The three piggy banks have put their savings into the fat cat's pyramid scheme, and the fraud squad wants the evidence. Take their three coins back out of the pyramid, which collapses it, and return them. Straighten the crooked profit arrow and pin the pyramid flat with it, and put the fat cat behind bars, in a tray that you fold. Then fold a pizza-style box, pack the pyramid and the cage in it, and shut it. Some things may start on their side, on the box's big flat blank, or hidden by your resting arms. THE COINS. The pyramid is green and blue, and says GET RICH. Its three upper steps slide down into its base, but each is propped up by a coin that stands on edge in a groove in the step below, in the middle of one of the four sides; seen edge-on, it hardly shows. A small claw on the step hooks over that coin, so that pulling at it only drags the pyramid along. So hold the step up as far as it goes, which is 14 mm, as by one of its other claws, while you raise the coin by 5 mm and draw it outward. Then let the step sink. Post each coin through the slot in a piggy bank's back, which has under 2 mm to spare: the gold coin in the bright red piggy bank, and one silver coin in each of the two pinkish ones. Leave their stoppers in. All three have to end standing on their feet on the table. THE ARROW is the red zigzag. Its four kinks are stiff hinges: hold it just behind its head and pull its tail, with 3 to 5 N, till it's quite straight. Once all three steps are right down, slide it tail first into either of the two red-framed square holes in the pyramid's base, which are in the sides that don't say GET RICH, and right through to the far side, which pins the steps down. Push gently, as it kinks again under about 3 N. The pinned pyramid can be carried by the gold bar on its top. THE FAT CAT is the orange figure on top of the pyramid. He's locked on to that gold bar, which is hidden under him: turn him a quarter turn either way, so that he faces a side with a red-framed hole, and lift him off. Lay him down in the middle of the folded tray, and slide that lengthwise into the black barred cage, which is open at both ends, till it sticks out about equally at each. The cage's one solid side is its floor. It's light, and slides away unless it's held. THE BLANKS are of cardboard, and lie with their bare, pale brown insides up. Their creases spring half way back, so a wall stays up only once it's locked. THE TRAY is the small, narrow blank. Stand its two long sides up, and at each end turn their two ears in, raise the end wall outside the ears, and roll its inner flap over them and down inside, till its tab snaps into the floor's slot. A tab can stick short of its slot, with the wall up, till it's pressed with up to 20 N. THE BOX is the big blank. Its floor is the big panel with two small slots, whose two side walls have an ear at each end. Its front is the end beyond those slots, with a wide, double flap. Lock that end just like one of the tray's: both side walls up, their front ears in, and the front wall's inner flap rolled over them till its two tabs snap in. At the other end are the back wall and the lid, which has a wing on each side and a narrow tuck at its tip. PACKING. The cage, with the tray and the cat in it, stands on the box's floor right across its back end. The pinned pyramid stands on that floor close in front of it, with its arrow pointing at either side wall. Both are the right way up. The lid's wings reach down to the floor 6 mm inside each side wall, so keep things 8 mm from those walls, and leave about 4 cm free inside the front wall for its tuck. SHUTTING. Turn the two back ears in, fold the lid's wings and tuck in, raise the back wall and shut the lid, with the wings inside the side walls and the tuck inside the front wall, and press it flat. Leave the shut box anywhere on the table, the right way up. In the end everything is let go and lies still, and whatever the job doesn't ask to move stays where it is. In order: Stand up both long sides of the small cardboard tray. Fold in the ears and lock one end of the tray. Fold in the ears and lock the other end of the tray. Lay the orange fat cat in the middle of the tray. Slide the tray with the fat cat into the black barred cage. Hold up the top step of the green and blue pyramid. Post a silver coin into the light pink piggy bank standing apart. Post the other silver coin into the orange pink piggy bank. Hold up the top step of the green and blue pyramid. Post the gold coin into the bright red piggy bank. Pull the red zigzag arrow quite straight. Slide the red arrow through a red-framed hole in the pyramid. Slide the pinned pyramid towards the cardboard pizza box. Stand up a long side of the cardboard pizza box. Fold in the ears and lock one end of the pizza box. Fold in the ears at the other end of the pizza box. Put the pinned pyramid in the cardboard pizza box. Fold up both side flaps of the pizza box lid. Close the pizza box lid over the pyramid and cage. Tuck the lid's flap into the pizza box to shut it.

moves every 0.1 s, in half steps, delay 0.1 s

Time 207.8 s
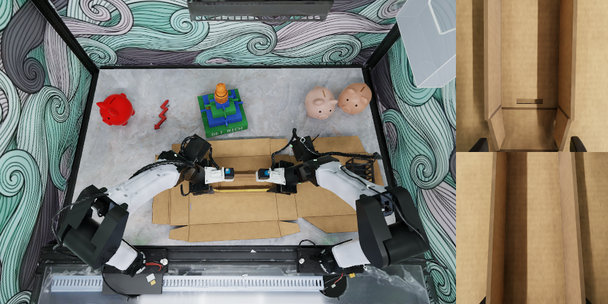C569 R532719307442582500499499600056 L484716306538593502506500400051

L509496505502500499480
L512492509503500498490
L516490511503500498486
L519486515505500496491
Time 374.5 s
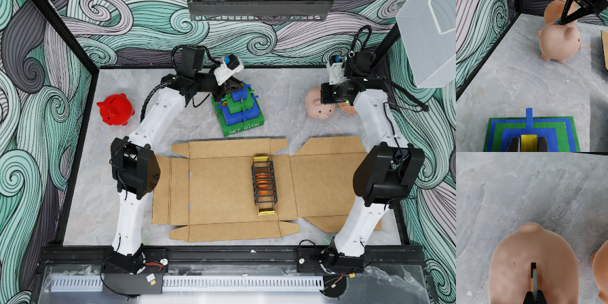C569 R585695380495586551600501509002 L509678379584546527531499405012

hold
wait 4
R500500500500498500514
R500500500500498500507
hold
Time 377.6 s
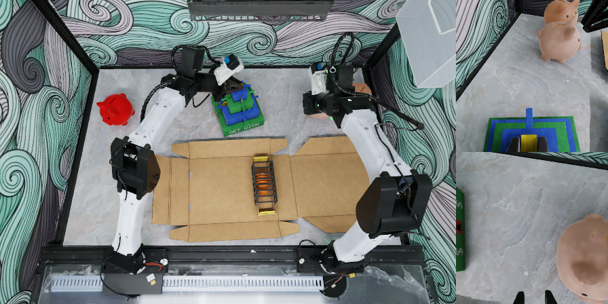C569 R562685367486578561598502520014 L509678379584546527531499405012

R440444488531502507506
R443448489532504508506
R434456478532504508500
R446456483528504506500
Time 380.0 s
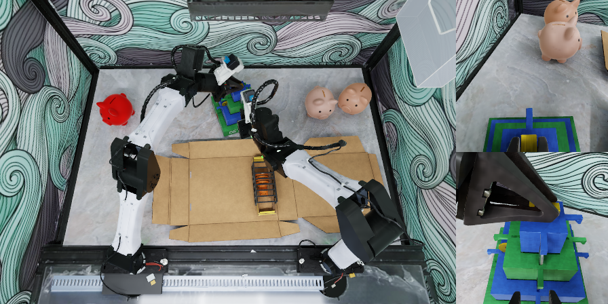C569 R511683359470546584594499534020 L509678379584546527531499405012

R506478524509508508500
R506476524509506508500
R503476523511506507500
R503478523511506507500
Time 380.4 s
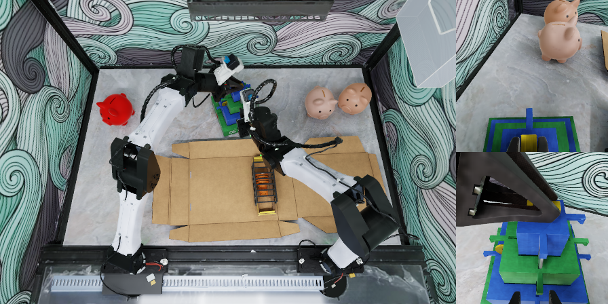C569 R511685361471546584594499534020 L509678379584546527531499405012

R502478519509506508500
R504474515509506508500
R505470514509506508500
R505468514509506508500
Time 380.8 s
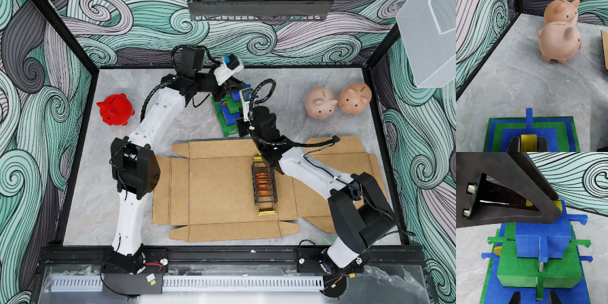C569 R511686362471545584594499533020 L509678379584546527531499405012

R505470514509506508500
R505470514509506508500
R507470512508506507500
R506472511508506507500
R506472511508506507500
R506474511508506507500
R506474511508506507500
R506472511508506507500
R506472511508506507500
R506474511508506507500
R506474511508506507500
R506472511508506507500
R506474511508506507500
R507474512508506507500
R506474511508506507500
R506472511508506507500
R506474511508506507500
R506474511508506507500
R506474511508506507500
R506472511508506507500
R506472511508506507500
R506474511508506507500
R507476509506506505500
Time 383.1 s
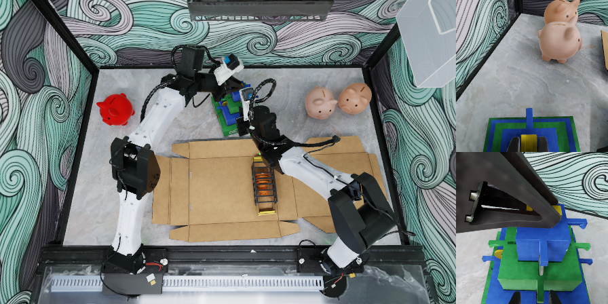C569 R511685362470544585594499533020 L509678379584546527531499405012

R507478509506506505500
R507478509506506505500
R507478509506506505500
R505484516506506505500
R504490522506506505500
R502496529506506505500
R502502529505506504500
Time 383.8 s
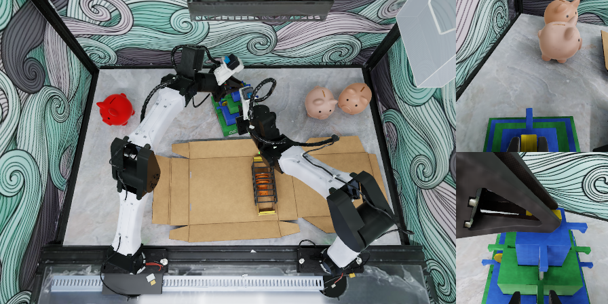C569 R511685364471543585594499533020 L509678379584546527531499405012

R501500527505504504500
R503494523506504505500
R502490522506504505500
R500490520506504505500
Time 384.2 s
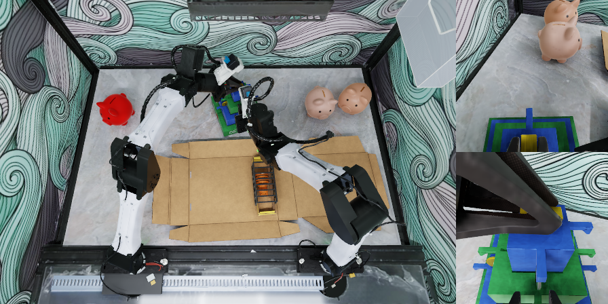C569 R511688367472544585595499532020 L509678379584546527531499405012

R498490520506502505500
R499492516506502505500
R501492514505502504500
R501488512505502504500
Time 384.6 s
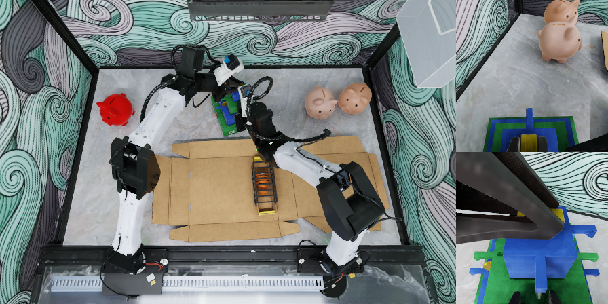C569 R510689368471543586595500532020 L509678379584546527531499405012

R500488510504502505500
R502488509
R502488509
R503488508
R503488508
R502490506
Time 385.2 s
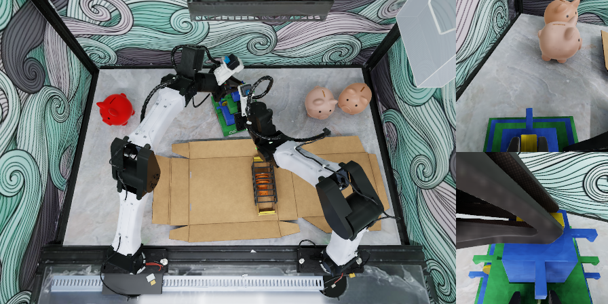C569 R510689369471543586595500532020 L509678379584546527531499405012

R501490504
R501490504
R501490504
R501490504
R501490504
R501490504
R501490504
R501490504
R500492503
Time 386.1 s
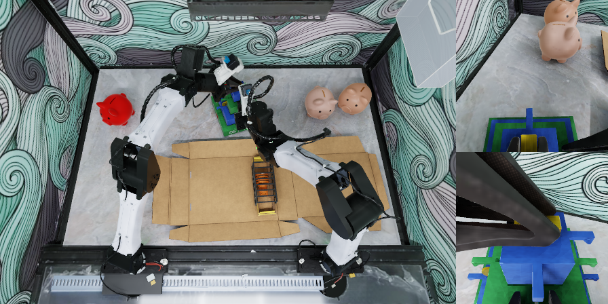C569 R510688369471542586595500532020 L509678379584546527531499405012

R501496502
R500498500
hold
hold
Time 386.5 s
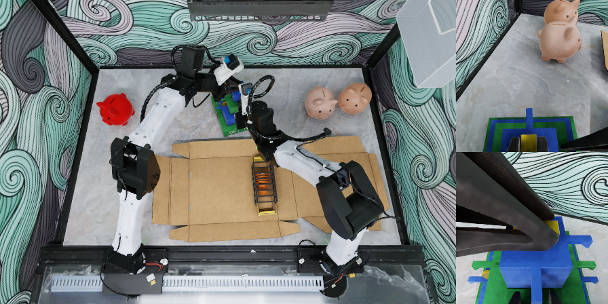C569 R510688369471541586595501531020 L509678379584546527531499405012

hold
R500500500500500500480
R500500500500500500480
R500500500500500500494
hold
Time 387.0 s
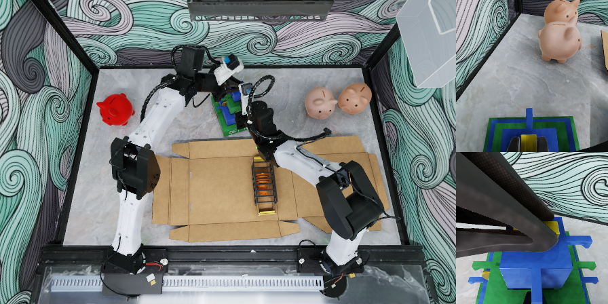C569 R510688370471541587595501531002 L509678379584546527531499405012

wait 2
R504488495
R505478491
R506472488499502498499
R506468485
R512468470500504500499
R516468459503504500499
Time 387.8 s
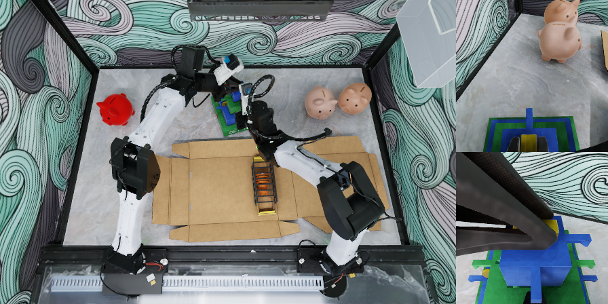C569 R510687369471542586595501531002 L509678379584546527531499405012

R518474461506506501499
R520478461504506499499
R516482465504506502499
R512484463
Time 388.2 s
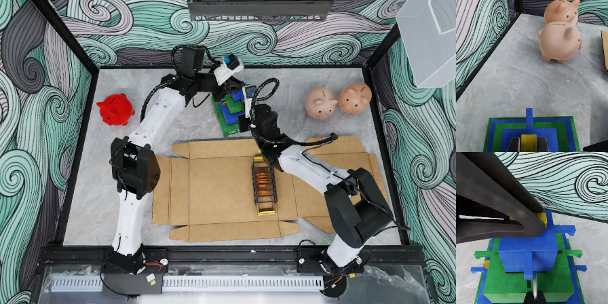C569 R513686365473542587596501529002 L509678379584546527531499405012

R509480465
R503482478
R499488488503500500499
R497496492502498499499
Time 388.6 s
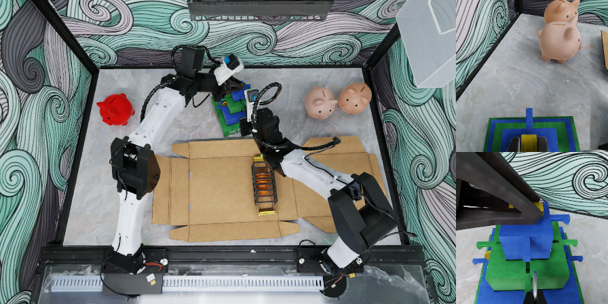C569 R514685362473541587596501529002 L509678379584546527531499405012

R495500494500496497499
R495500494
R495500494
R495500494
R495500494
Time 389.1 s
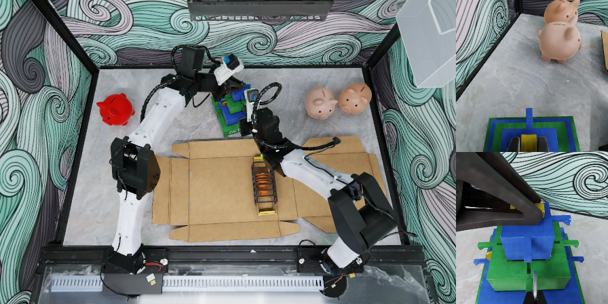C569 R514685362473541587596502529002 L509678379584546527531499405012

R496500495
R496500495
R498500494
R498500494
R498500494
R498500494
R498500494
R498500494
R499500496
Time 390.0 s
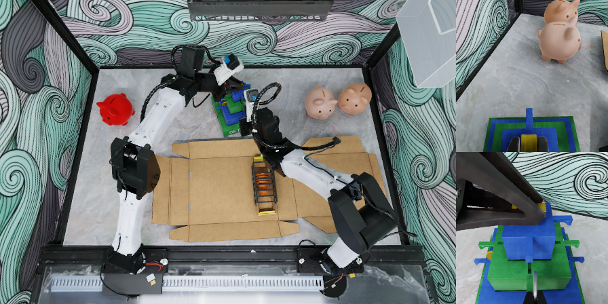C569 R513685362472541587595501530002 L509678379584546527531499405012

hold
hold
hold
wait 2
R500496500
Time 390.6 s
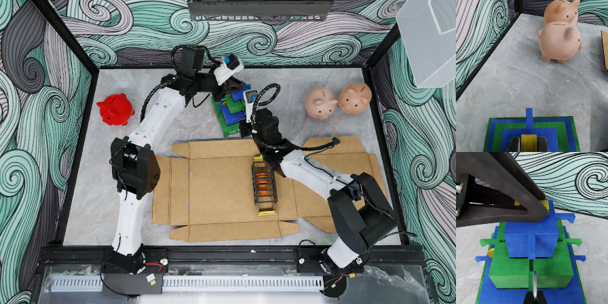C569 R513686362472542587595500530002 L509678379584546527531499405012

R500494500
R500494500
R512484473497502500499
R523474449496504498499
R551466448494512499499
R573464466493522501499
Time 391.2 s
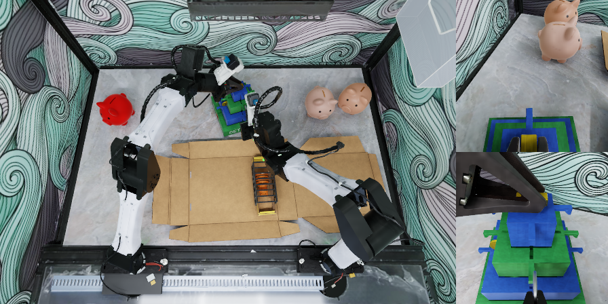C569 R515684357472542586595500531002 L509678379584546527531499405012

R582478484491526502499
R594498503486530501499 L499512498
R604508516483534501499 L499522498
R605504524484536502499 L498534497498500501490
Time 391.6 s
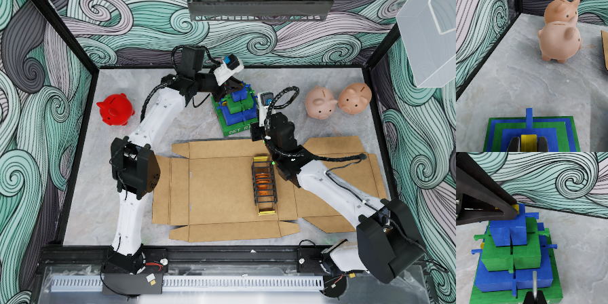C569 R526677355480543588598502521002 L509679379584546527531498405012

R580498519488530501499 L498524497
R577486521491528505499 L498532497
R583480522494530505499 L498546497
R598478525492534506499 L499562498496500501490
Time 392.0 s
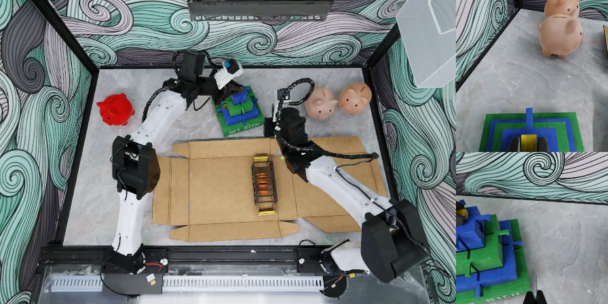C569 R538679357491549587600503508002 L509685379584546527531499405012

R582482520494530505499 L499550498
R579492520490528503499 L499550498
R580502521488528501499 L499562498
R591510526486532501499 L499574498
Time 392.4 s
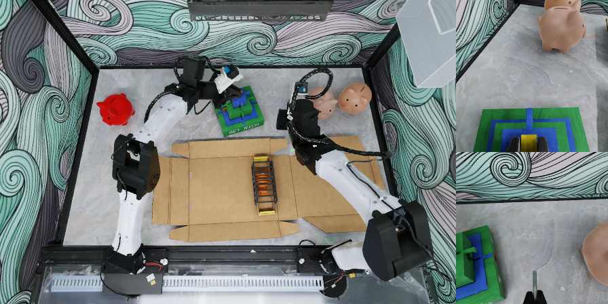C569 R549678360501552586600504496002 L509689378585546527531499405012

R578514523486528501499 L499566498
R578518523484528502499 L499574498
R582516520484528502499 L500582500494500502490
R594508523485532504499 L498594501494500502490
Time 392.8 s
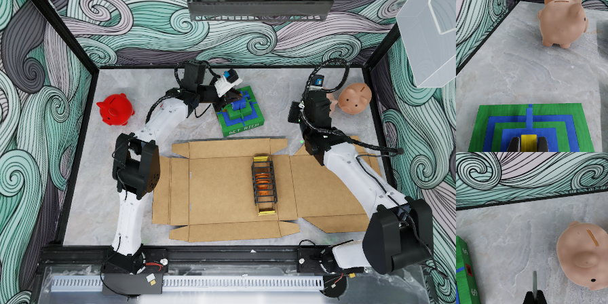C569 R561677364511555583599505484002 L509693378585545528531500405012

R578508518488528501499 L498588501494500502490
R575510518487526503499 L500588500494500502490
R580512519486528501499 L498582501494500502490
R594510523484532502499 L498582501494500502490
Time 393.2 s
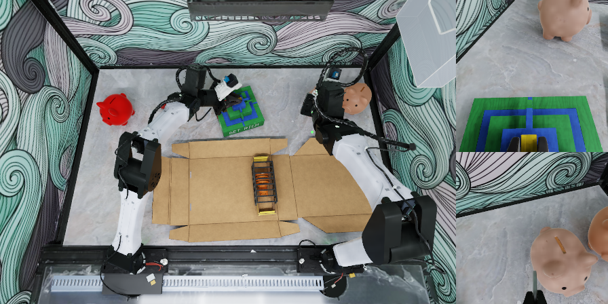C569 R572676367520558579596505472002 L509699378585545528531500405012

R581510516487528503499 L500576500494500502490
R581512513487528503499 L500570500
R581514513484528502499 L500564500
R593512522484532502499 L500564500
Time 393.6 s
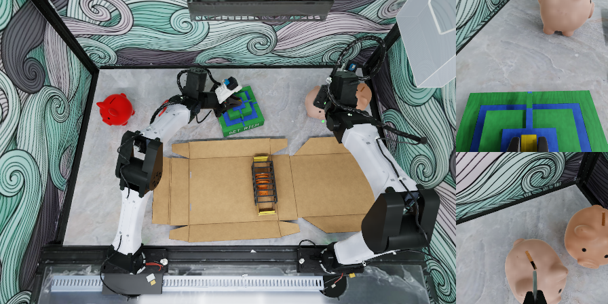C569 R583675371528561574592506461002 L509701378585545528531500405012

R579512514487528503499 L498564501
R583516509486530501499 L498564501
R585520508484530502499 L498562501
R598516515482534504499 L498560501
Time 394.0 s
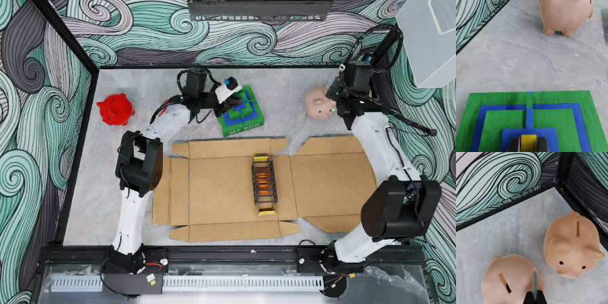C569 R595674375535563569587505451002 L509701378585545528531500405012

R585518508484530502499 L498560501
R583532506483528501499 L500560503496500501490
R579546507481526502499 L500558503
R567546511484522502499 L500558503
